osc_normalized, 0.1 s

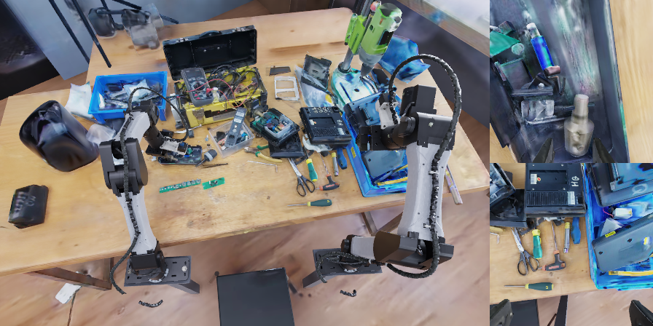R 274 -358 311, 47 1 -88, -1 -100 -1, 93. L 429 312 27, -4 -15 -99, -96 27 0, 33. Camera -146 19 989, 48 -1 -88, -5 -100 -1

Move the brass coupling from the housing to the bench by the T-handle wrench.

[0.000, 0.000, 0.000, 0.000, 0.000, 0.000, -1.00, 0.000, 0.000, 0.000, 0.000, 0.000, 0.000, 0.28]
